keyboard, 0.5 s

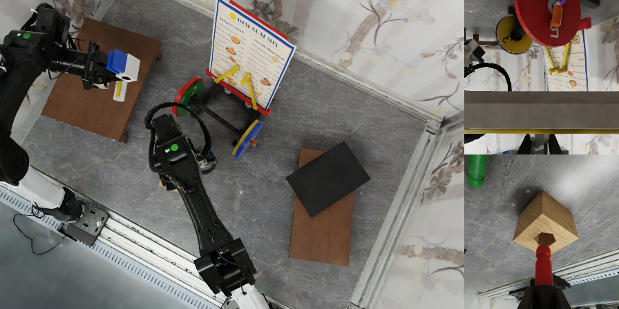R -181 906 104, -35 93 -14, 39 1 -92, 20. L -268 778 342, 94 33 -10, 10 2 99, 14. Camera 1022, -1 98 18, 100 1 0

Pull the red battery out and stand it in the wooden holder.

R> f1 x20 L> x14
